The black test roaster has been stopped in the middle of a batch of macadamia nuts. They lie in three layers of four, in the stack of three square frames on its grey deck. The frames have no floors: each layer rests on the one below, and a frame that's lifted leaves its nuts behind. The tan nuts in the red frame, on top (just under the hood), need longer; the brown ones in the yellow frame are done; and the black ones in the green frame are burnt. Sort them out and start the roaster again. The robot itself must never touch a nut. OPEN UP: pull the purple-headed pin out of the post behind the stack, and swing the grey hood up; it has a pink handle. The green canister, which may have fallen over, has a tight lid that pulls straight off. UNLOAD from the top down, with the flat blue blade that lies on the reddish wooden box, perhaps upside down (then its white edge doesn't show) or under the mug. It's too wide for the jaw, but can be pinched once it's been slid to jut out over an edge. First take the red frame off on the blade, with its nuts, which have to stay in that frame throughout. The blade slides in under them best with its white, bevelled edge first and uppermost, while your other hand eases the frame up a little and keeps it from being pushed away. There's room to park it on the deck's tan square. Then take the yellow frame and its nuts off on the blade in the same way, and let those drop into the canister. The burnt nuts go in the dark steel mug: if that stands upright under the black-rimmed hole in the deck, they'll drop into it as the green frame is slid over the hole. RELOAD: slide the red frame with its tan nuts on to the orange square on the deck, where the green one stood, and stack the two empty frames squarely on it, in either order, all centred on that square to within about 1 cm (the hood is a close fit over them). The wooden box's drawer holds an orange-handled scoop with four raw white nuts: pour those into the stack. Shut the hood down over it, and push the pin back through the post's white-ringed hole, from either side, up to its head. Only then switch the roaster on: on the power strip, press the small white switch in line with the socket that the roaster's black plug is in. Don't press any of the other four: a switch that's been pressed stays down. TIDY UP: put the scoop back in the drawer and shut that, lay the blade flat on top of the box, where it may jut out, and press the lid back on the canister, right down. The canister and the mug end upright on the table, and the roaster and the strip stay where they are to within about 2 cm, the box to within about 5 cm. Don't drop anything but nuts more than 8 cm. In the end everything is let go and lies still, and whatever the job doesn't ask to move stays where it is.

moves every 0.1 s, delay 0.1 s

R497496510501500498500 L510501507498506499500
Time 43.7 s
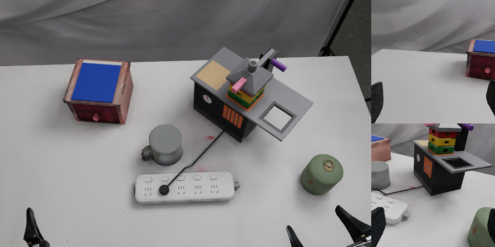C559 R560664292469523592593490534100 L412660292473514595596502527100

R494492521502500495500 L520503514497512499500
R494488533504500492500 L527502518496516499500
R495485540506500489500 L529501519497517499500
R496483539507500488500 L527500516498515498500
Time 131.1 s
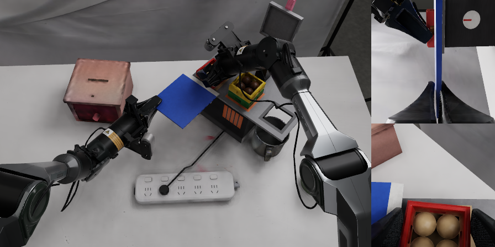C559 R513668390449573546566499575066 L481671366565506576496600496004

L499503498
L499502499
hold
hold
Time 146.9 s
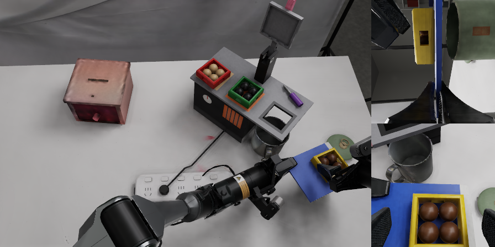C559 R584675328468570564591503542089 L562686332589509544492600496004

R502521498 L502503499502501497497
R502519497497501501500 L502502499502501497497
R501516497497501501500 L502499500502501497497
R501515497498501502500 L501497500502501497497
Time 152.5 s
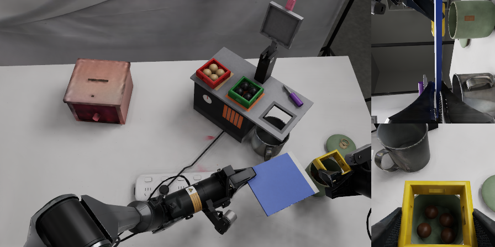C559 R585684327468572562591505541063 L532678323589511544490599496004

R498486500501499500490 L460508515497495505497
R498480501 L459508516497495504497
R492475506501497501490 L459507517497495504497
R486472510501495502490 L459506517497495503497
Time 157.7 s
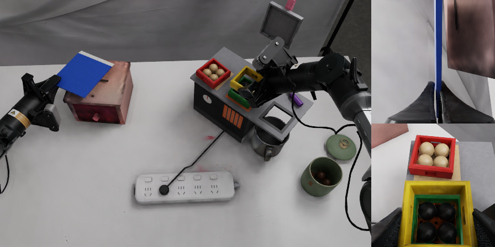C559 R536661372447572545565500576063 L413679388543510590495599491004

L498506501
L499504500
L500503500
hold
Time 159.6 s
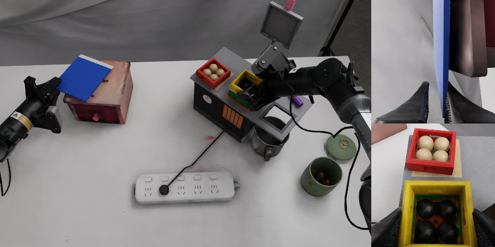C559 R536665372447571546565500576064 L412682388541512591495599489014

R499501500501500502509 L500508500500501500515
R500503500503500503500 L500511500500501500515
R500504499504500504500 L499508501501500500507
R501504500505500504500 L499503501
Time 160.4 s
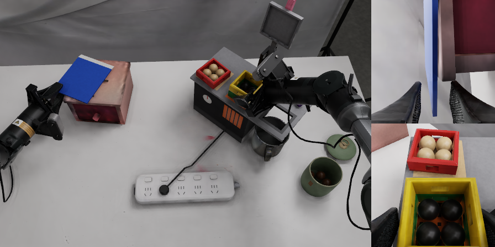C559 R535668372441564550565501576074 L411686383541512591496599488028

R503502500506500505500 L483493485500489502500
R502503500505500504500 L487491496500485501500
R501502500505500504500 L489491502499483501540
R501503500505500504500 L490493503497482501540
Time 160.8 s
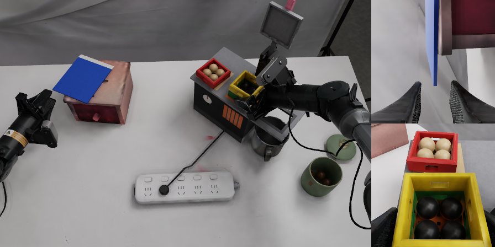C559 R536670372438558553565500576074 L407684379528512595498599488044

R502502500503500503500 L491496500495482501540
R502501500 L491498498494482500524
L493499495493483500511
R501502499 L494500493493483499500
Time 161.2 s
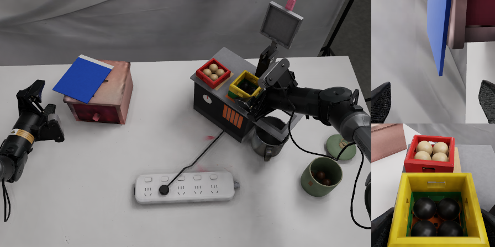C559 R536670373437554556566499575074 L405683379509517598501598482087

R501502499499499500481 L496501491492483499500
R501502499499499500481 L498501489491484498500
R500502498500499501490 L502502487490485496500
R500502498500499500493 L506502485490486495500
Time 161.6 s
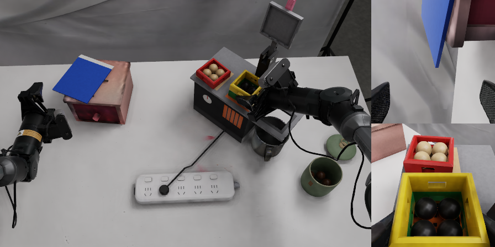C559 R536670373437554556566499575063 L405683375492526596507597475087

R502500496500499500493 L513502484489487493500
R504499494499499500493 L518502483489488491500
R508499490 L528502483489491488500
R511500487 L535501484489493485500
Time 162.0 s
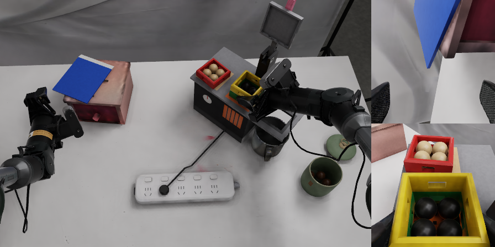C559 R537670372437554556566500575063 L411684370481537591520592467087

R510500488 L530500488491495487500
R509500488 L533498491492498487500
R509500488 L537496494493500486500
R509500488 L539493497494501486500
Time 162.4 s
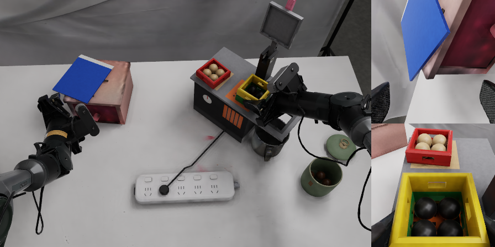C559 R541670369437554555566499575063 L423685366484548586536584460087

R509500488 L542490499496502486500
R509500487 L543488500496503485500
R509500488 L543488501496503485500
R509500488 L545487501496504484500
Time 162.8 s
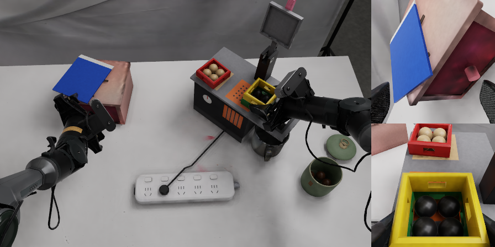C559 R545670366437555555566499576063 L436683366493554584548576456087

R509500488 L546486502497505484500
R509500488 L546485502497506485500
R509500488500501501490 L546484502497506484500
R509500487 L547484502497506483500
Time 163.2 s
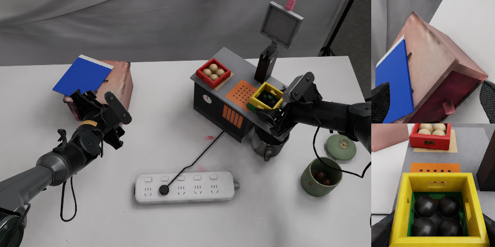C559 R548670363437554555566499575063 L449680367503556583557567452087

R509500488 L545484502497506484500
R509500488 L545484502496506484500
R510500487 L546485502495507484500
R509500488 L544488502495507485500
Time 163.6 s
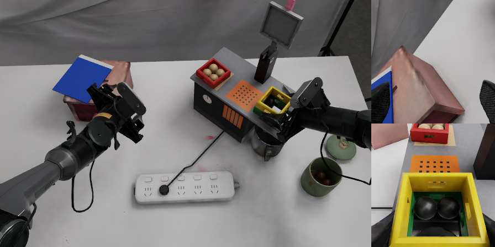C559 R552670359437554556566499575063 L465675368519556581566554447087

R507501489 L545489502495508485500
R505501491 L546488502494508484500
R504502492 L541489502495507485500
R502502494 L542488502494508484500
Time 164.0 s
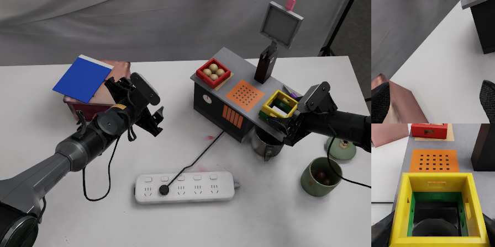C559 R554670357437554556566499575063 L478671370533556576570540441087

R500501495 L544488502493509483500
R500501496 L536490502494508486500
R500501497 L538491502493508485500
R499501497 L539492503492508484500
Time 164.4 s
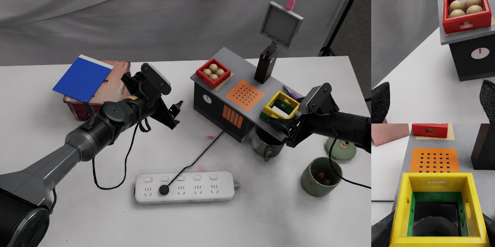C559 R555670357437554556566499575063 L489669372546554571572525435087

R499501497 L531493502493507487500
R499501497 L529495503493507488500
R499501497 L526497505493507489500
R499501498 L524497506494506490500
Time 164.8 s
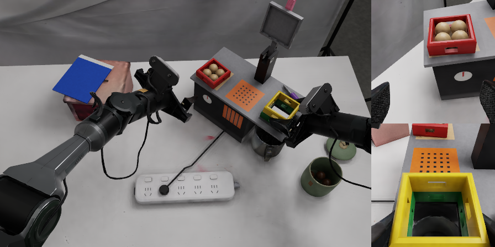C559 R555670357437554556566499575063 L498668374556551565571511430087

R499501499 L518498504495505492500
L514498504497504495500
L512498504498503496500
L511497504499503497500
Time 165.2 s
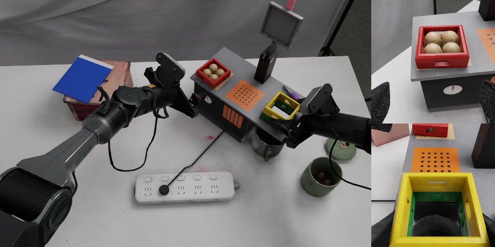C559 R555670356437554556566499575063 L502669376561550562570503429087

L511498503499503498500
L511498502499504499500
L512498502500504499500
L510498501500504500500
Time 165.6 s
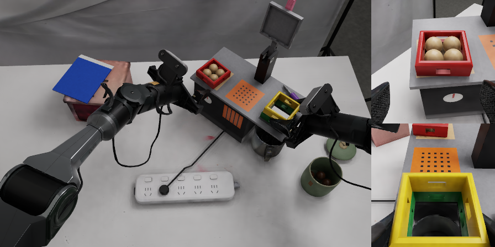C559 R555670356437554556566499575063 L505670378562550561570501429087

L508498499500504500500
L506498497500503500500
L505497497500503500500
L504497497500503500500
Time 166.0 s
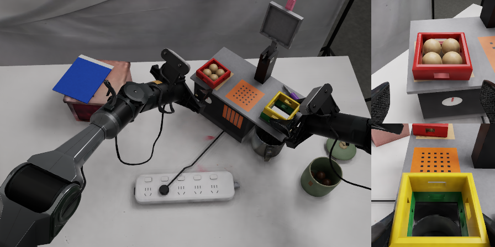C559 R555670356437554556566499575063 L506670379562550561570500428087

L504497497500503500500
L503497498
L502498499
hold
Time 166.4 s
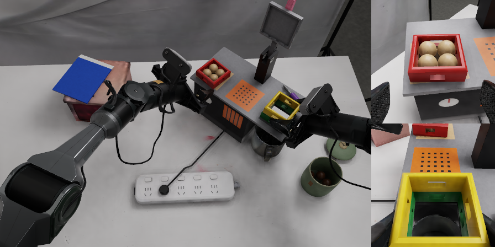C559 R555670356437554556566499575063 L507669378563550559568500427087

hold
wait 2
L502500503
L504500505
L508501508
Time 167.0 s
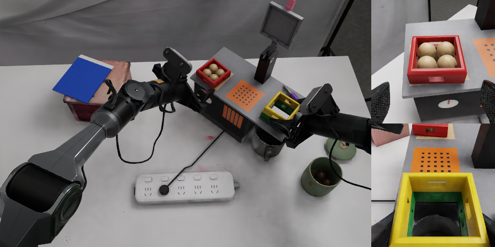C559 R555670356437554556566499575063 L507669379564550559568500427087

L512502510
L514502511
L515502511
L515502511
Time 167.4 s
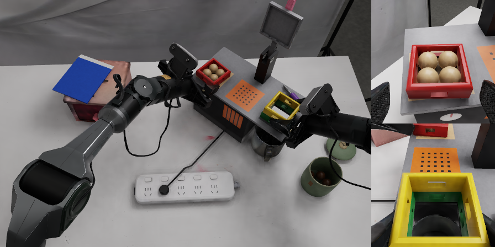C559 R555670356437554556566499575063 L511670382564550559568500426087

L514502512
L511501510
L509501508
L505501504
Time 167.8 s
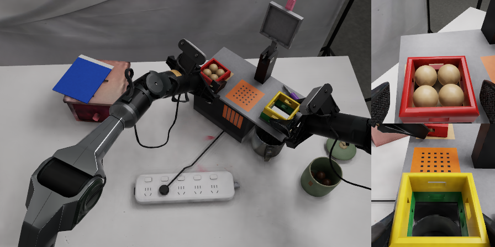C559 R555670356437554556566499575063 L516671387564550558567500426087

L502500502
hold
hold
L500498500501499499469
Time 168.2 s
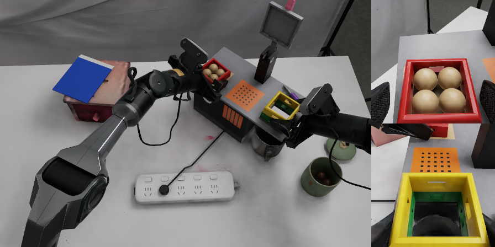C559 R555670356437554556566499575063 L516671387564551558567500426087

L500498500501499499469
L500499501501499500483
L500498501501499499493
L500498500501499499493
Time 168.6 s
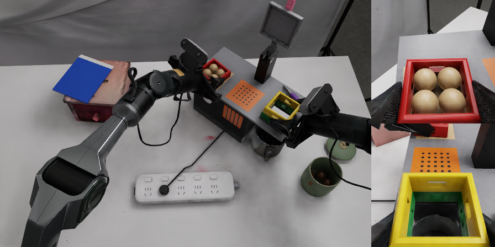C559 R555670356437554556566499575063 L516671387564550558567500426063

L500499500501500500493
hold
hold
L503498498500499500490
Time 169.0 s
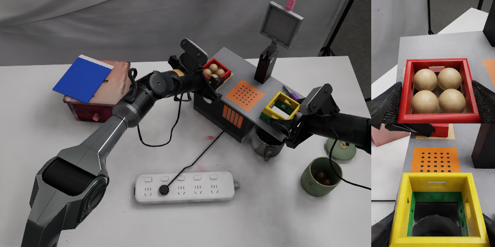C559 R555670356437554556566499575063 L516671387564550559568500427063

L506496495
L512496490500498500504
L516497486501498500500
L519497485501497500490
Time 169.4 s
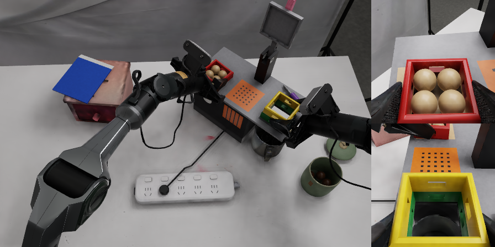C559 R555670356437554556566499575063 L519671385563550560569500428063

L519497485501497500490
L518496486500496499504
L518497486500497500500
L518497486500497499490
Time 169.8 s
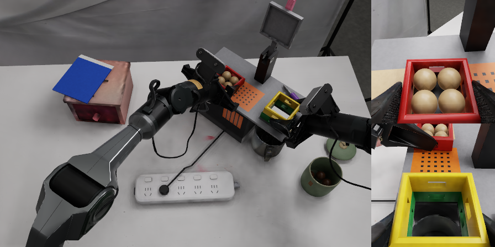C559 R555670356437554556566499575063 L526671380561550562571500430063

L518497485501497499490
L518497485501496499504
L518496485501496500500
L515497488500497500490
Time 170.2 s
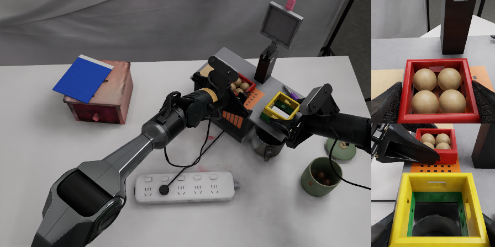C559 R555670356437554556566499575063 L533671375559550564574500433063

L512499491
L506499496501499499504
L502498500
L501498502501499500521
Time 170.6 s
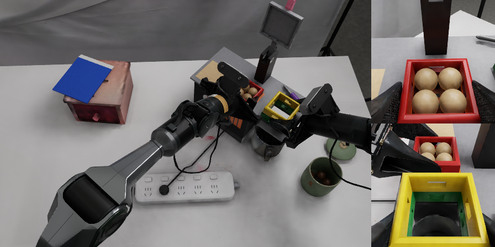C559 R555670356437554556566499575063 L536671372558550565575500433063

L500498502500499500521
L500498502500499500512
L500499502
hold
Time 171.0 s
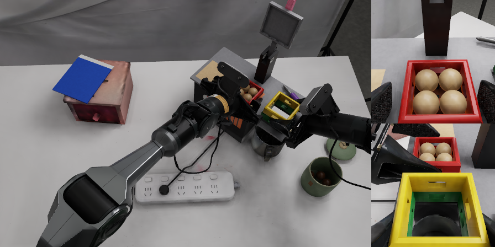C559 R555670356437554556566499575063 L536671372557549565575500434083

hold
L493499493
L486496485
R500489500 L480492479
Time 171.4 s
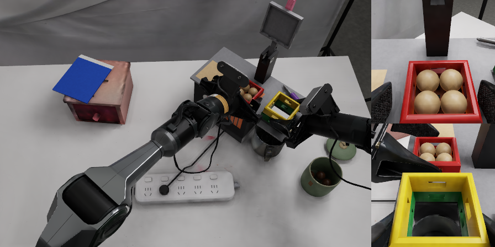C559 R555670356437554556566499575063 L534671370556551565575500434083

R500478500 L478486478
R497469502 L475487482
R494461506 L471491487501498498500
R489463513505500499490 L464500495500494499500
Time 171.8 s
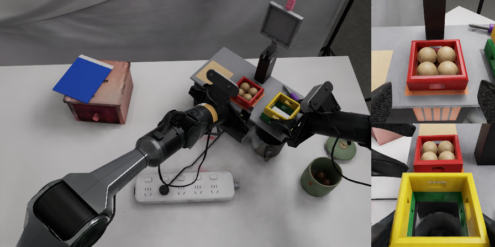C559 R555667356437557553567504574063 L528668362557551564574501433083

R484469517506500499490 L457505503500491499500
R483476519506500499490 L455508506499491499500
R484481521506501499490 L454508506500491499465
R486485523506502499490 L454506504500491499465
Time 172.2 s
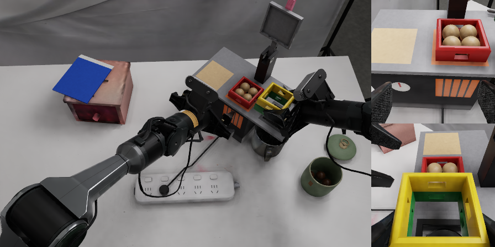C559 R549663359436556552565504576063 L516671362552553567579500439076

R486486524506502499490 L454505503500491499480
R486485524506502499490 L453505502501491499500
R485485524506502499490 L452505501501491499500
R485485523506502499490 L452505500501491499500
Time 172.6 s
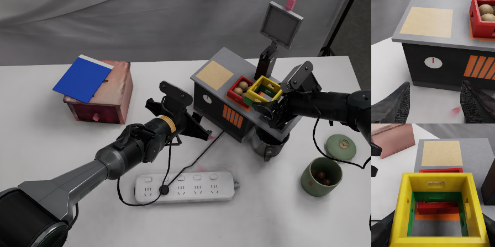C559 R544663364436556552565504576063 L502674362545553571585499447049

R485486523506503499490 L453505499501491499500
R486486522506503499490 L453505498502491500500
R486486522505502499490 L453506498502491500500
R492485517505502499490 L453507498502491500500
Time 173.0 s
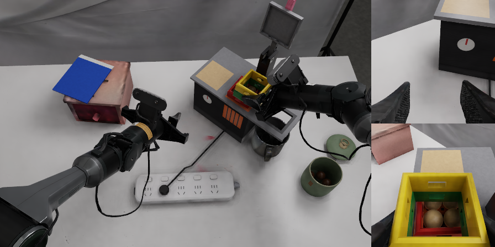C559 R537663369436556552565503576063 L485677360537553576590500456049

R497486512505502499490 L453507498501490500500
R501486509506502499490 L453507498501490500500
R501486508506502499490 L453508499502490500500
R501486508506502499490 L453510500502490500500
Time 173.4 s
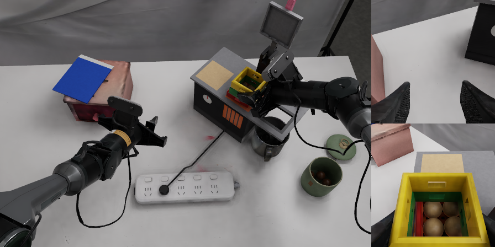C559 R536663370436557552565504576063 L471680359529554579594500466049

R501486508506502500490 L453511500502490500500
R501486507505502500490 L455513502501490500500
R500488505504501500490 L456515504501490500500
R499490503503501501490 L457517506500490500500
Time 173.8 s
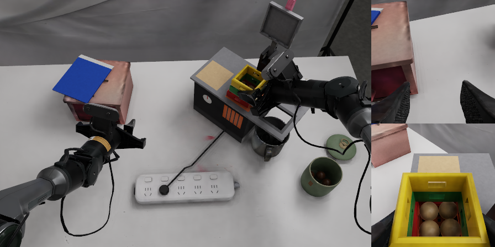C559 R536662372437556554566501575063 L456683359520553583597500476049

R499492501 L470514503500494501500
R500494500 L473517505499494501500
R500496499 L473518507499495500500
R500498499 L473520508499495500500
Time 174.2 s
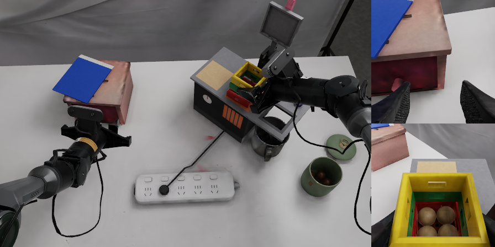C559 R536661372437555555566500575063 L448687361514553583598501483049

L475517508500495500500
L482511506500496500500
L486508506501497499500
L488506507501497499500
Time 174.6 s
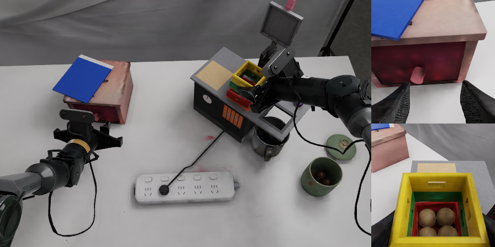C559 R536660372437554556566500575063 L441693363510555583599501487049

L489506507
L490506506
L490505506501498500500
L490505505
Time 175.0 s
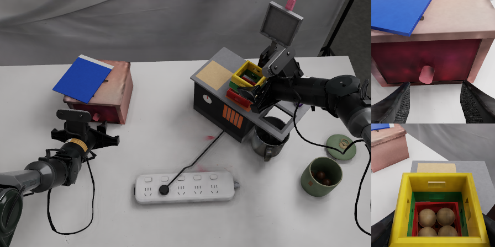C559 R536660372437554556566500575063 L438695364509555583599500489049

L491505505501498500500
L492504504
L494502503
L495501502
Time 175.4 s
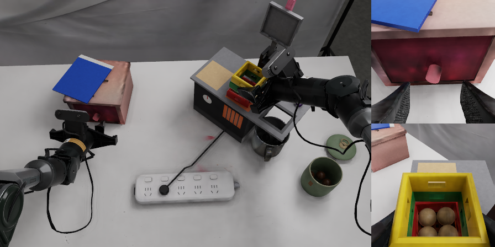C559 R536661372437554556566500575063 L437697365508555583599500490049

L496500502
L497500502
L497500502
L497500501
L497500501
L498500500
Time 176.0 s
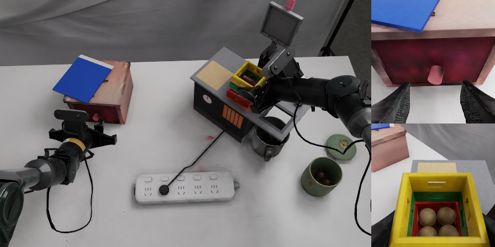C559 R536661372437554556566500575063 L436697366508554584600500490049

hold
hold
hold
R500503501 L500504504
R500507501 L501507509
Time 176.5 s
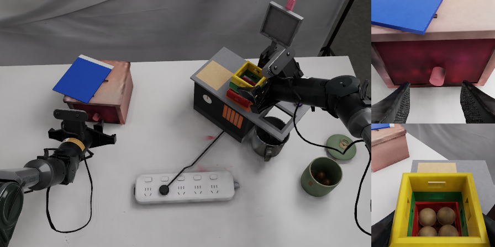C559 R536661372437554556566500575063 L436697366508554584600500491049

R500510502 L502508514
R500513502 L502508516
R500512502 L502508516
R500510501 L502508515
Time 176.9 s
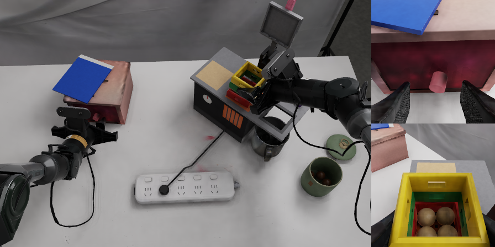C559 R536662372437553556566499575063 L436700371508554584600500491049

R500508501498500500515 L502505510
R500506501498500500515 L501502505
R500506501498500500510
R500506501
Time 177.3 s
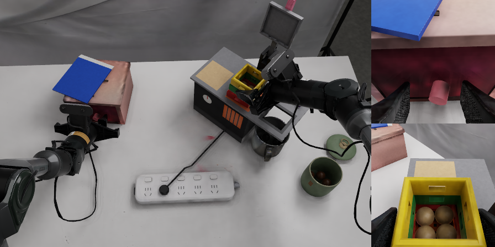C559 R536662372437554557567499575076 L437702373508554584600500491049

R500506501
R500506500
R507498493
R514488487
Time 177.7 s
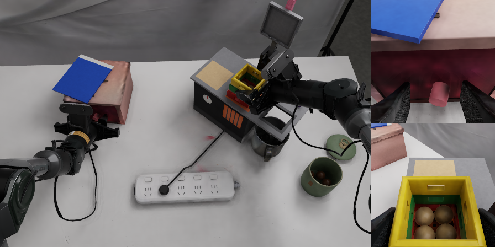C559 R536663373437554557567500574076 L437701373508554584600500491049

R521483480
R527481475
R532489473498500499500 L500500500499499500460
R535498472496500498500 L500500500500499500460
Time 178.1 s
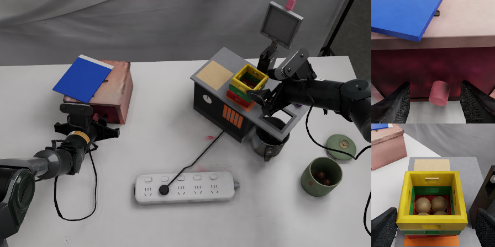C559 R544657368438554557568499574076 L437702373508555583600500491033

R534503474495500498500 L499500500500499500467
R536507477494501498523 L498499493500499500482
R538509479494502497523 L497499486500499500482
R538510480494502497511 L497499481500500500482
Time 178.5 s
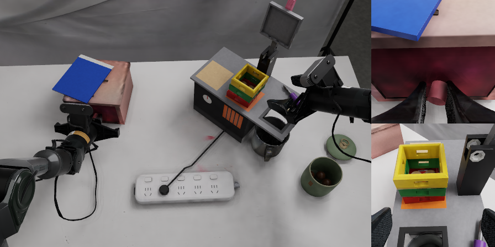C559 R557658362441558556570501572097 L436702372507555583600500491019

R539513483493503497500 L497500478
R540515485493503497500 L497500476
R539516487493504497500 L497500476
R539519491493504496500 L497500475
